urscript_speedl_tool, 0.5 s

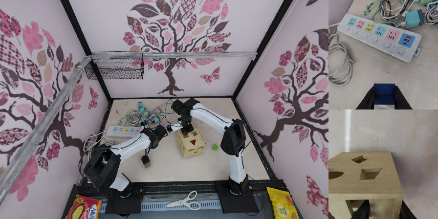R 119 738 443, 0 100 -2, -26 1 97, 40. L -150 767 405, -46 73 50, 87 28 40, 28. Camera 884, -1 76 65, 100 1 0

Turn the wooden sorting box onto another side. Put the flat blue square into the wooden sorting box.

speedl(in_tool([0.003, -0.002, 0.011, 0.01, -0.01, -0.01]), a=5) # right
rq_move(255) # right
speedl(in_tool([0.000, 0.000, 0.000, 0.00, 0.00, 0.00]), a=5) # left
rq_move(255) # left
